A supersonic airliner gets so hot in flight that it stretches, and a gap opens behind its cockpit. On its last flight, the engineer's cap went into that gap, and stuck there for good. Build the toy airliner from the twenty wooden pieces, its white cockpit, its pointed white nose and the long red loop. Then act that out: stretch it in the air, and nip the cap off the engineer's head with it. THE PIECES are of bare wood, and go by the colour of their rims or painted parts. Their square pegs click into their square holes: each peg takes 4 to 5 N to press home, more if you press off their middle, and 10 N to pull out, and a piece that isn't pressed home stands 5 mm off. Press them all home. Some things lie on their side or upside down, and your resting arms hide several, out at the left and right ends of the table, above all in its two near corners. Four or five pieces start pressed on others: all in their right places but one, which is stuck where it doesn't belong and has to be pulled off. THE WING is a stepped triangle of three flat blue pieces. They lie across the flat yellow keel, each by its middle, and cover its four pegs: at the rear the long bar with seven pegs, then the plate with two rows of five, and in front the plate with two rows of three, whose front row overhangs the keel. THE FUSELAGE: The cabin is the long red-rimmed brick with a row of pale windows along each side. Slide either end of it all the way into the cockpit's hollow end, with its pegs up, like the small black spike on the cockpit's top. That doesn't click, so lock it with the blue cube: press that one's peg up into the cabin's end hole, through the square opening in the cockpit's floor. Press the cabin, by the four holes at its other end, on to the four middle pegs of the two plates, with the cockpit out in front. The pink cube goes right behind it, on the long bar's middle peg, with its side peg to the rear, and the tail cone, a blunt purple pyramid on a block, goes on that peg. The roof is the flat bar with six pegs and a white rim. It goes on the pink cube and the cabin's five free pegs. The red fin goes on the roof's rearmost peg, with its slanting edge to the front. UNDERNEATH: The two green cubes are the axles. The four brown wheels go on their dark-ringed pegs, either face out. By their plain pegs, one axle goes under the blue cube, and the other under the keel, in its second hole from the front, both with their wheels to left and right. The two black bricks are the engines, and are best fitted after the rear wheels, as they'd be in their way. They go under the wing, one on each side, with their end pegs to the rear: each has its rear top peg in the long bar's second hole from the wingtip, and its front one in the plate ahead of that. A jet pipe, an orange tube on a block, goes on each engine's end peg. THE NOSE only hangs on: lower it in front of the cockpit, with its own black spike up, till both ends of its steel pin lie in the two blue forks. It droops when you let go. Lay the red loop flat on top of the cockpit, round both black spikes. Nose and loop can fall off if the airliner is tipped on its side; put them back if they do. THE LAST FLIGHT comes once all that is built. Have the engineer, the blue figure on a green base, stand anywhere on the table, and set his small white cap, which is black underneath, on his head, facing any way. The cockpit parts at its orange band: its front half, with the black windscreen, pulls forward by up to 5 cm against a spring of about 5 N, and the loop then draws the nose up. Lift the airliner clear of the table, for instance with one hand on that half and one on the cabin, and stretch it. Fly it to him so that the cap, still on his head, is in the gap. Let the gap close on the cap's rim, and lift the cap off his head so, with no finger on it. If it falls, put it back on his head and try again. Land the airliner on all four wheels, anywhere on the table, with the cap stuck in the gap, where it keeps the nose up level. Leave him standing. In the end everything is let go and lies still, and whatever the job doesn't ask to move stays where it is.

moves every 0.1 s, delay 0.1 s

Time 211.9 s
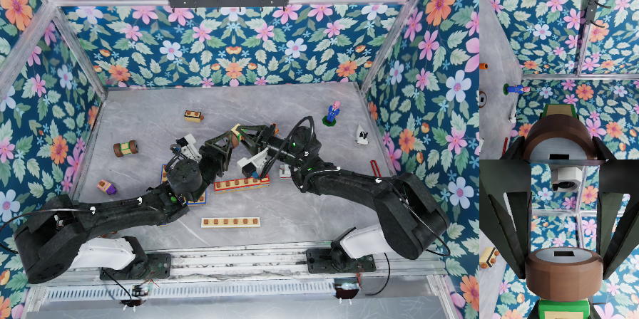C559 R500657368412501548499400499032 L495656362551500586501400499052

R501502501 L502506496499501503490
R501502501 L503503495499501502490
R501502501 L501501496500501501490
R501502501 L500499497500501500490
R500502501 L499497498501500499490
R500502501 L498499499
R501502501 L497502500500499501490
R501502501 L497502500
R500502501 L498502500
R500502501 L498502500
R501502501 L498501500
R500502501 L498501500
R500502501 L498502500
R501502501 L498501500
R501502501 L498501500
R500502501 L498501500
R500502501 L497502500
R501502501 L497501500
R501502501 L498501500
R500502501 L498501500
R500502501 L498502500
R500502501 L498502500
R500502501 L498501500
R501502501 L498502500
R501502501 L498501500
R500502500 L498501500
R500502500 L498502500
R501502500 L498502500
R501502500 L498501499
R500502501 L498501499
R500502501 L498502500
R501502501 L498502500
R496502494499497499490 L501501501
R491503488499493499490 L505500502
R492503488499493499490 L504499502
R489502483499491499490 L505499502
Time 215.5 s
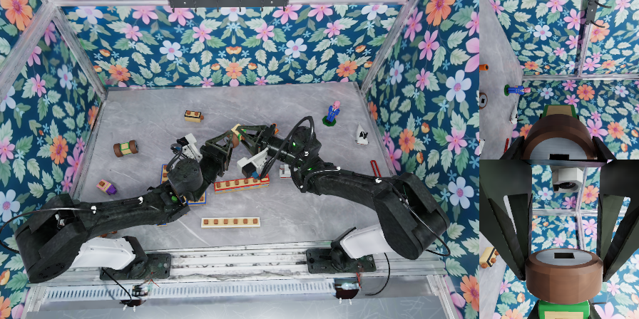C559 R500658368412501548499400500032 L496656363550500587502400499052

R486502479499488499490 L505499501500501500490
R484503476499487499490 L505499501
R484503475499486499490 L505499500
R482502473499485499490 L505499500
R481502470499483499490 L506498499
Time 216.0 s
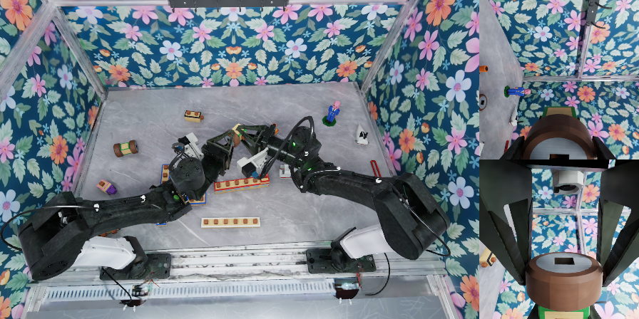C559 R500658368413501549499400500032 L496657364549500587502400499052

R479503467499482499490 L506498499
R478502464499481499490 L507498499500503499490
R476502462500479499490 L507498499500503500490
R476502462499479499490 L507498499500504500490
R477502462499479499490 L507498499501504499490
R476502462499479499490 L507498498500504499490
R476502462499479499490 L508498498500504499490
R476502462499479499490 L507498498500504500490
R476502462499479499490 L507498498500504500490
R476502462499479499490 L507498498500504500490
R476502462499479499490 L507498498500504499490
R480500469500483500490 L505498499500503499490
R484498477500487501490 L504499501500502499490
R488498483500491501490 L503499500500501499490
R492498490500494501490 L502499500
R496498494500497501490 L501499499500500499490
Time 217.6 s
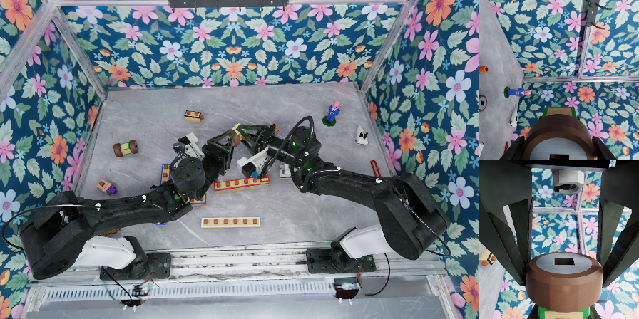C559 R500658368413501549499400500032 L496657364549500587502400499052

R498498498500499501490 L499500500
R500497501500500501490
R500497501 L498500501
R502497503500502501490
R504497506500503501490 L498500500
R506497508500504501490 L498500499500499499490
R508497510500506501490 L498500499
R509497512500507501490 L497500499
R508497511500506501490 L496500500
R507497510500506501490 L496500500
R507497510500506501490 L496500500
R507497510500506501490 L496500500
R508497510500506501490 L497500500
R508497510500506501490 L497500499
R507497510500506501490 L497501499
R507497510500506501490 L497501499
R507497510500506501490 L497500500
R507497510500506501490 L496500500
R507497510500506501490 L496500500
R507497510500506501490 L497500500
R507497509500505501490 L497501499
R507498509500505501490 L497501499
R507498509500505501490 L497501500
R507499509500505501490 L496502500
R507499509500505501490 L496502500
R506498509500505501490 L497502499
R507499509500505501490 L497502499
R507499509500505501490 L497502499
R505499506500504501490 L496502499
R503499504500502500490 L496501498
R501499501500500500490 L496501498
R500499499500499500490 L496501497
L495502498
R500499500500500500514 L496501498
R500500501500500500507 L496501498
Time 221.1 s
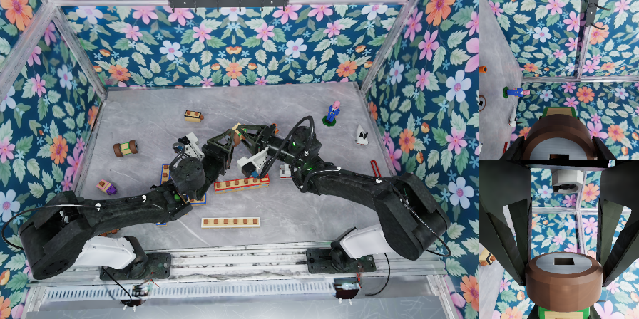C559 R500657369413501549499400499032 L496656364549500587502400499052

R500500501500500500506 L496501498
R497502495 L496502498
R494503491499495500500 L496501498
R494503490499494500500 L496502498
R493503490499494499500 L496501497
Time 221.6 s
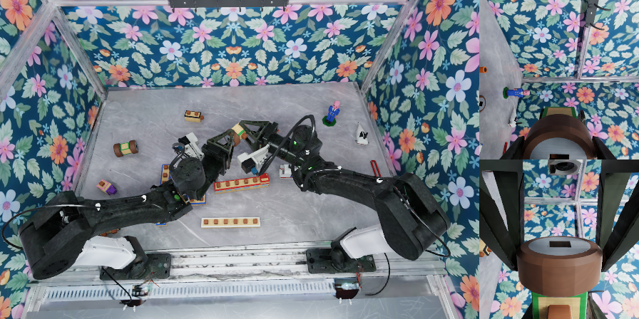C559 R502657372416500555499400499039 L496656364549500587502400499052

R493503489499493499500 L496502497
R493503489499493499500 L496502497
R492503489499493499500 L496502497
R492504489499493499500 L496502497
R492504489499493499500 L496502497
R492504489499493499500 L496502497
R492504489499493499500 L496502497
R492504489499493499500 L497502498
R493504490499493499500 L498502499
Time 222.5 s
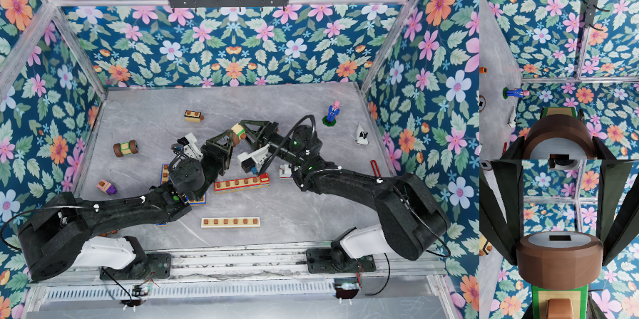C559 R502656372417500555499400499039 L496656363548499588501400498052

R495504492499494499500 L500502500
R496504494499496499500 L500502500
R497503495 L500502500
R498503496 L500502500
R498504496 L500502500
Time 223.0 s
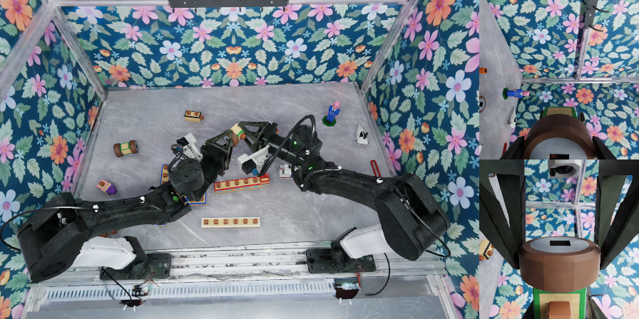C559 R501656370415500552499400499039 L495656363548499588501400498052

R498504496 L500502500
R498504496 L500502500
R498504496
R498503496
R501503495
R504503494
R511503490
R517504487
R523505483
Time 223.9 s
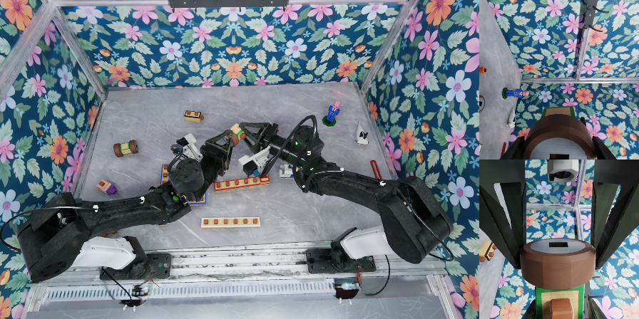C559 R503656368414500551499400499039 L495656363548499588500400498052

R527506482 L500502500
R522507483498499500500 L500502500
R516507486496498500500
R511511492491498501500
R510516498487500501500
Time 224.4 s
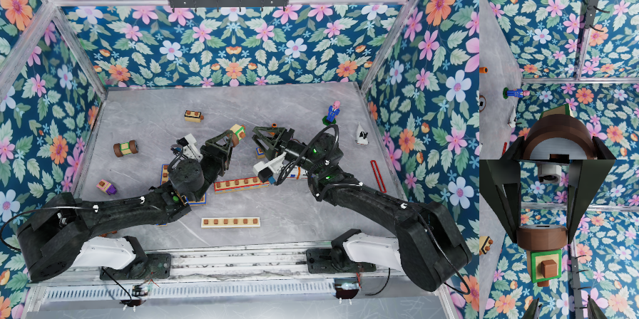C559 R511652363414496551501400495039 L495656363548499588501400499052

R509524509480503501535
R507530519474506501535
R507530521471507503519
R507526522470507504500
R509522519470508506500
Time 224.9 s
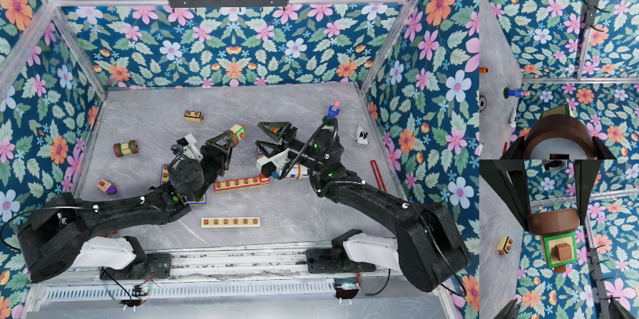C559 R514657366416506554504401516073 L495657363548500588501400499052

R509521518470508506500
R509523517470509506500
R509524516470509506500
R510525515470510507500
R511524514470511507500
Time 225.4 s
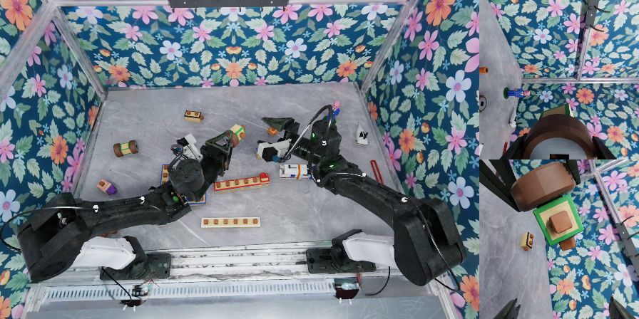C559 R517661372420517558513412545073 L495657363548500588501400499052

R511524514470511507500
R511523513470511507500
R512523512471512507500
R512524510471512507500
R513524509471513508500
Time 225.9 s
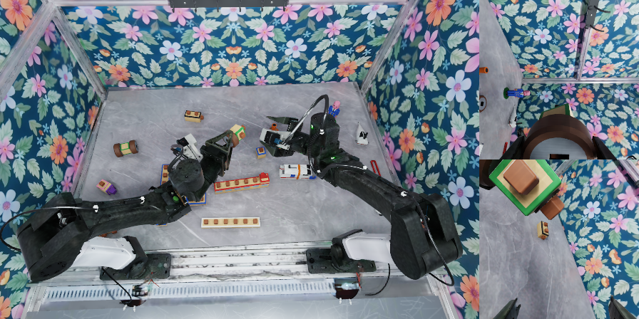C559 R521666377426529560527431567073 L495657363548500588501400499052

R513523509471513508500
R513523509471514508500
R513522508472514508500
R513522507472514508500
R514523505472514507500
